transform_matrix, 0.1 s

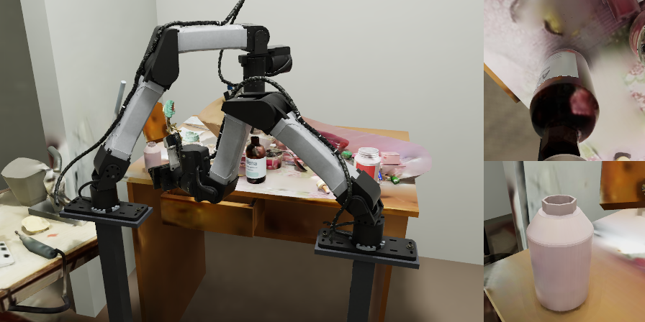R 212 244 38, 64 76 -8, 77 -64 0, 85. L 272 0 157, 1 -2 -100, 83 -56 2, 28. Camera -869 -266 549, 89 24 -39, 26 -97 0
right matrix: 0.050 0.766 0.641 0.212 0.067 -0.642 0.763 0.244 0.996 0.005 -0.083 0.038; gripper: 0.085
left matrix: 0.561 0.828 0.007 0.272 0.828 -0.561 -0.020 0.000 -0.013 0.017 -1.000 0.157; gripper: 0.028

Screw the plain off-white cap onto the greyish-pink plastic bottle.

right matrix: 0.049 0.766 0.641 0.212 0.064 -0.642 0.764 0.244 0.997 0.003 -0.081 0.038
left matrix: 0.512 0.859 0.022 0.272 0.859 -0.512 0.003 0.031 0.013 0.017 -1.000 0.180; gripper: 0.000
